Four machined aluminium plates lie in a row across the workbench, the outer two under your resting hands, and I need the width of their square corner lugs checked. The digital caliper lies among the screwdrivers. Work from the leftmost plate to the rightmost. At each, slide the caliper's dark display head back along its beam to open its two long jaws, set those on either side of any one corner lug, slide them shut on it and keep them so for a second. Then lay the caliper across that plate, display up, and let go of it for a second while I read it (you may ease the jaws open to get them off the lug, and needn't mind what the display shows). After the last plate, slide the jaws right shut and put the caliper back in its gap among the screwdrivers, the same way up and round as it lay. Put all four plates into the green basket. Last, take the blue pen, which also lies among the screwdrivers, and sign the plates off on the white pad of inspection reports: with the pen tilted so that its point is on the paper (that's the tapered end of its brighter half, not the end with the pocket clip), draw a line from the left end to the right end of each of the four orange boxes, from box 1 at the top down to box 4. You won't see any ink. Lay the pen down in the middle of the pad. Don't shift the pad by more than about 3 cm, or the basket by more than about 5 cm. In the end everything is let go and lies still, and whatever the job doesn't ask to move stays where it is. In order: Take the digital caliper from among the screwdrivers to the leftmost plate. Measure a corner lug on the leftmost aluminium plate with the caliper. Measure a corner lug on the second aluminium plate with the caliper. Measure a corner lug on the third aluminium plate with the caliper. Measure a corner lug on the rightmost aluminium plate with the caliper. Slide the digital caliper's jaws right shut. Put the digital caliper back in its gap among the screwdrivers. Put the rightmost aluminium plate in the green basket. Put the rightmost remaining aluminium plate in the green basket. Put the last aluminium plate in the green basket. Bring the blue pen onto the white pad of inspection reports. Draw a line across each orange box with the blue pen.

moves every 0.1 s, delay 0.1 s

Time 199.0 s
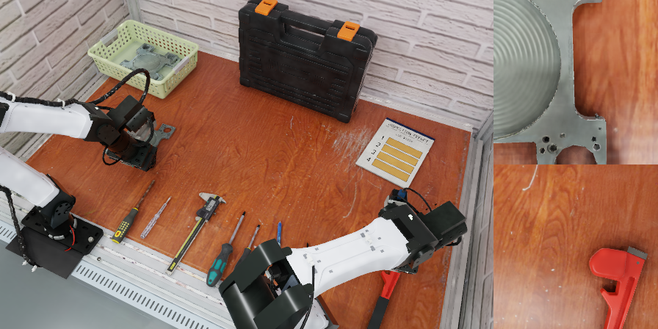C553 R569694339511590542597500476055 L430718415515593533592499461065

L499503505503498500500
L498503504
L498503503
L498503502
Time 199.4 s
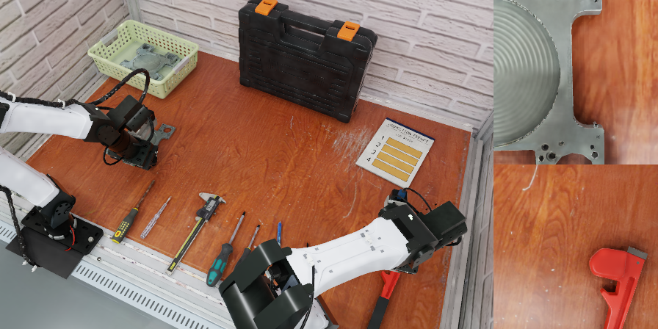C553 R569694339511590542597500476055 L430718416515593535592499462065

L499502502
hold
hold
hold
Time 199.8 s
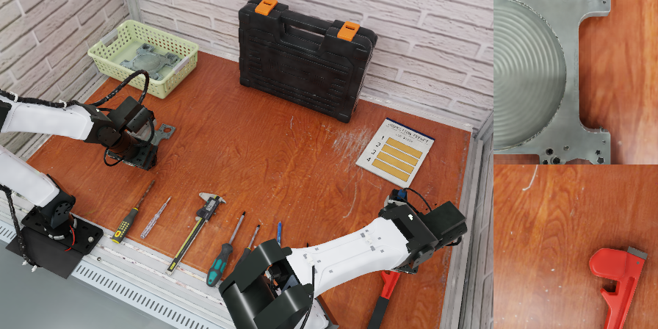C553 R569694339511590542597500476055 L430719417514592536593500463065

hold
hold
L500500499499500500460
L500500499499500500460
L500500499499500500460
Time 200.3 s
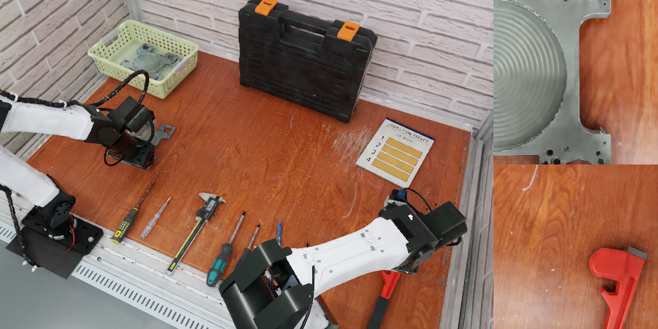C553 R569694339511590542597500476055 L430719417514592536593500463044

L500500499499500500460
L500500499499500500460
L500500499499500500460
hold
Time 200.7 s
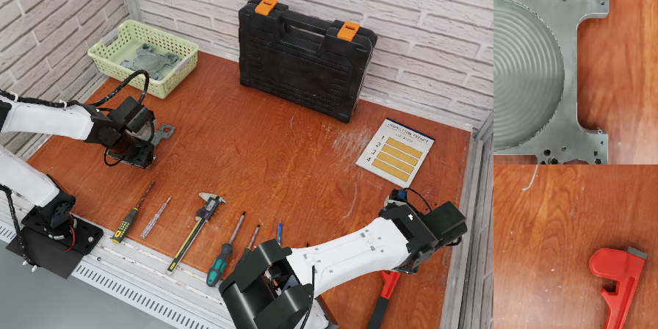C553 R569694339511590542597500476055 L430719417514592536593500463041

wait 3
L500492499
L500483499
L500461499
L500441500
L500422507504501498490
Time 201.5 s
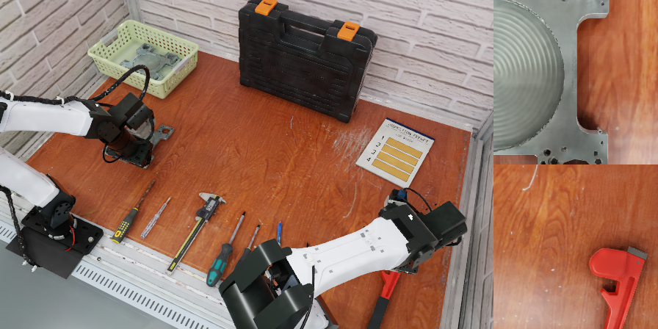C553 R569694339511590542597500476055 L429715415512594532593500463041

L498415512505501497490
L485428525505503499490
L473442536505505501490
L464464550506508502490
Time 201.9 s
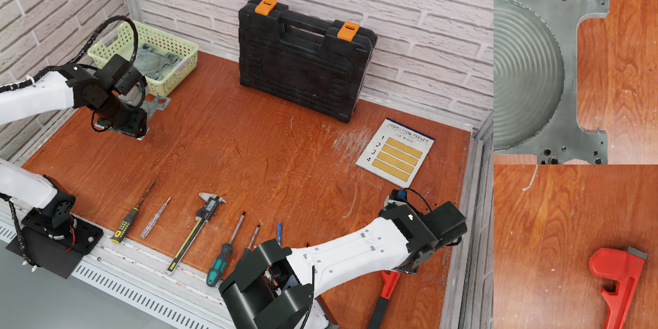C553 R569694339511590542597500476055 L429691421516592535594497465041

L465478559507512501490
L470488568508515499490
L474488575511517498490
L485482581515518496490
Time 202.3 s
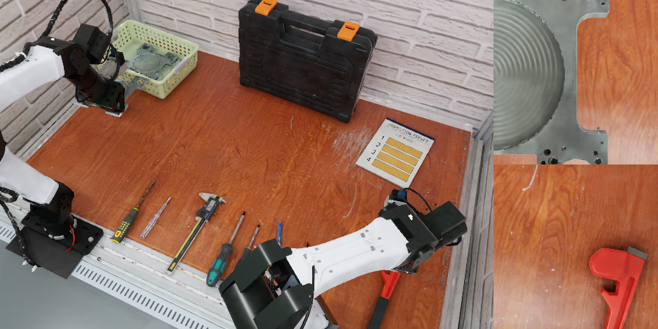C553 R569694339511590542597500476055 L413688437514594531594498466041

L492477585518518495490
L502475583518516495490
L508476579517514496490
L517478573515511497490
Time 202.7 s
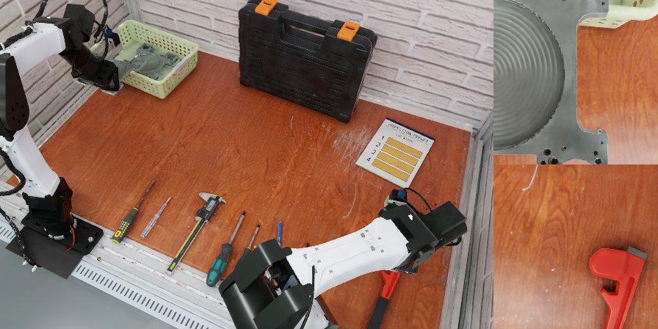C553 R569694339511590542597500476055 L407689458519593533590496457041

L522478569514509497490
L527479565513507498490
L530479561511505498490
L532484552509504499490
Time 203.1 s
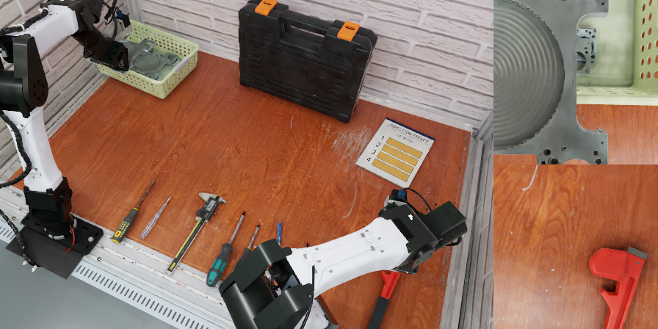C553 R569694339511590542597500476055 L412688478522591536588497453041

L528488546507503499490
L518501534503501501490
L510511526500500503490
L505521516497500505490
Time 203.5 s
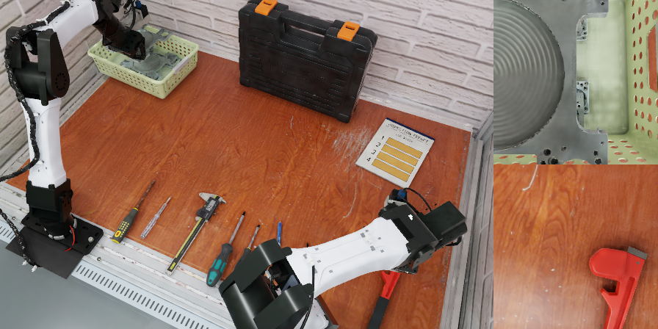C553 R569694339511590542597500476055 L420690490524591535586497449041

L502526512496500506490
L501526511496500507490
L502524511496500506490
L503515512499501505490
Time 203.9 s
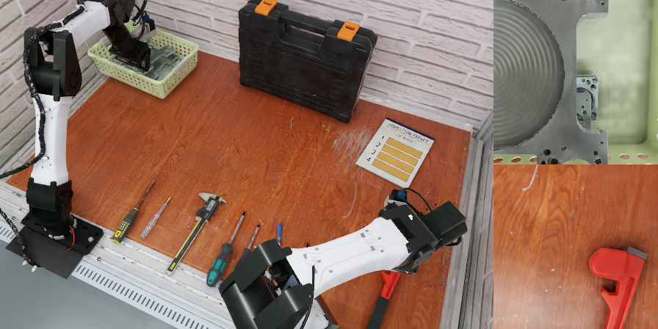C553 R569694339511590542597500476055 L420702491517596524587497450041

L502509511501501504490
L501499510503501502490
L501497507503501501490
L501497506
